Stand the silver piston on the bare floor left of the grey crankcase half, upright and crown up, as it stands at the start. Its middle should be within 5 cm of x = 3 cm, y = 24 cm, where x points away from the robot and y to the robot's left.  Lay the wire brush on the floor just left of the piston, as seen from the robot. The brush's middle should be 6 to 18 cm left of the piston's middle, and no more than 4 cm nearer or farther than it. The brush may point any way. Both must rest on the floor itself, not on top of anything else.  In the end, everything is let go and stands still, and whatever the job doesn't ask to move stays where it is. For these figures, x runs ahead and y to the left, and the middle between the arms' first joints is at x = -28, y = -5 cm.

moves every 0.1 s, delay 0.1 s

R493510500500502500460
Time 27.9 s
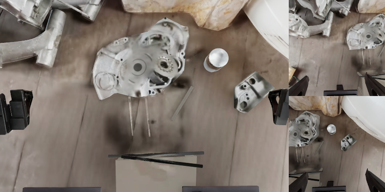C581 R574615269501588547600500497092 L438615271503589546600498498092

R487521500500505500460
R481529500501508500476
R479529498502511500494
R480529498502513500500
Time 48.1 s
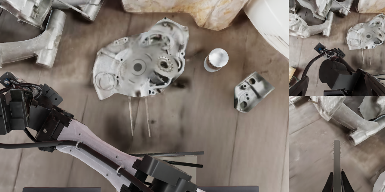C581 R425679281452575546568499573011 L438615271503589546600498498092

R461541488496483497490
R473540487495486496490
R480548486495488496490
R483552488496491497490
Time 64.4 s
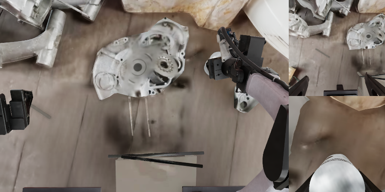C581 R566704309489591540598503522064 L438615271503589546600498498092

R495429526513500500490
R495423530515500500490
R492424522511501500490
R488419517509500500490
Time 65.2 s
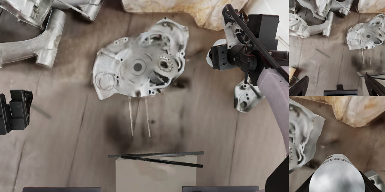C581 R561678312489590541597502523064 L438615271503589546600498498092

R500473511508501500490
R500473512508500500490
R500474511508500500490
R500478509507500500490
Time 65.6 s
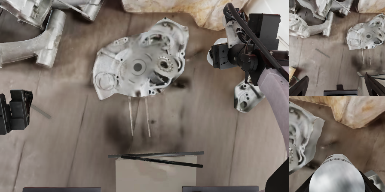C581 R562676313489589543598501522064 L438615271503589546600498498092

R499487505504500500490
R499496503
R499502501
R499502501
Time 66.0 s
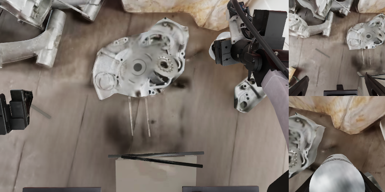C581 R561671315489587548598500522064 L438615271503589546600498498092

R500503500
R500503500
R500503500
R500503500
R500503500
R500503500
R500503500
R500503500
R487502494499498500490
R474501489499496500490
R462500483499494500490
R459500478499493500490
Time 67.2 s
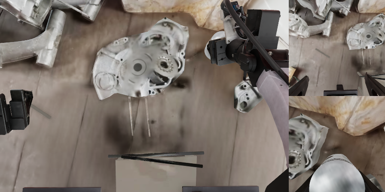C581 R556671315487587548597500525064 L438615271503589546600498498092

R462498475499494500490
R476498480499497499490
R477499479499498499490
R474501478499497499490
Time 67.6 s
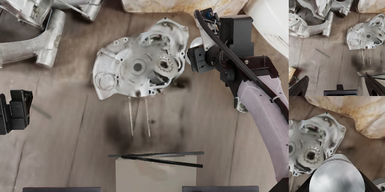C581 R542669310482587546594501534064 L438615271503589546600498498092

R467502474499496499490
R475501479499497499490
R476501479499497499490
R475501479499497499490
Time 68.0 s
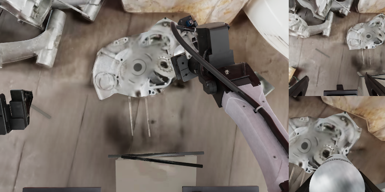C581 R531669305479587545592501540064 L438615271503589546600498498092

R469502476499496498490
R477502479499497499490
R478502480499498499490
R477502480499498498490
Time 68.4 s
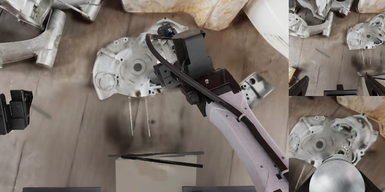C581 R519669300476587543588501547064 L438615271503589546600498498092

R471503478499497498490
R478502481499497499490
R479502482499498499490
R477502482500498498490
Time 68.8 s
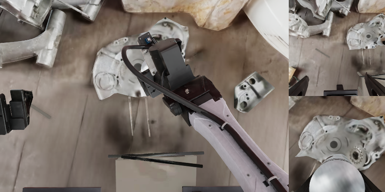C581 R509669295473587542585502552064 L438615271503589546600498498092

R470502481500497498490
R476502485500497498490
R477502488500498499490
R474502490500498498490
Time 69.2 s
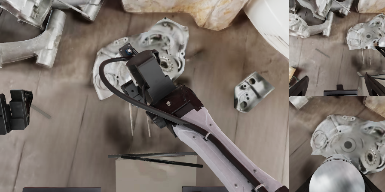C581 R498669288470587540582502557064 L438615271503589546600498498092

R467503489500497498490
R474505491499497498490
R476508492499498497490
R474509494499498497490
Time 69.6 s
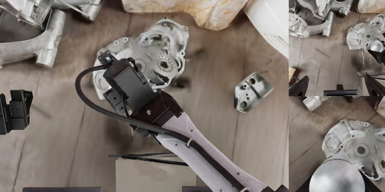C581 R487668285467586539578502562064 L438615271503589546600498498092

R466510492499497497490
R475509493499497497490
R475510495499498497490
R473511497499498496490
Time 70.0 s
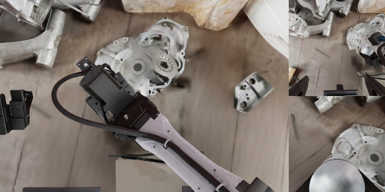C581 R475669282465586537574502567064 L438615271503589546600498498092

R466512497500497497490
R475511496499497497490
R476513497499498496490
R472513500500498497490
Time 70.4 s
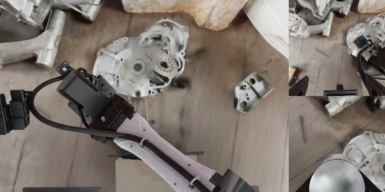C581 R464671280463586534571502571064 L438615271503589546600498498092

R464514499500497497490
R475514497500497496490
R476518497500498497490
R475521500500498497490
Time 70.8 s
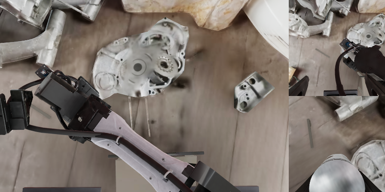C581 R452673279461586533567502574064 L438615271503589546600498498092

R470526500500498497490
R478523498500498496490
R481528494500499496490 L503500500
R484533497500500497490 L502500500
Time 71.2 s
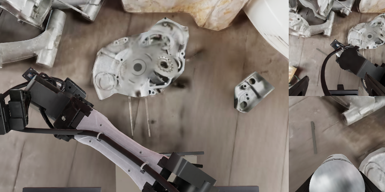C581 R443679278460586531564502576064 L438615271502589546600498499092

R485541501500501497490
R492536502500502497490
R497535501500502496490
R498530503501502498490
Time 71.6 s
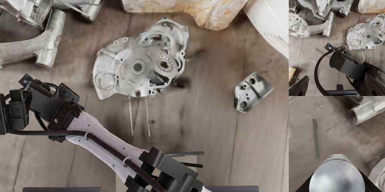C581 R437689277461587530563502577064 L438615271503589546600498499092

R499529504
R502529502501502497490
R505529499500501495490
R506528499500501495490
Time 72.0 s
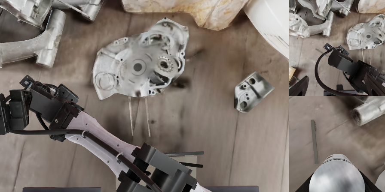C581 R435695278459586531564502577064 L438615271503589546600498499092

R505525499500501496490
R505522500500501496490
R507521500500501496490
R506521500500501496490
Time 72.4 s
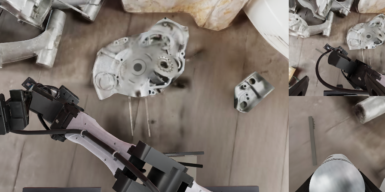C581 R434699278460586531564502577064 L438615271503589546600498499092

R506521500500501496490
R507521499500501496490
R507518499500501497490
R507515499500501497490
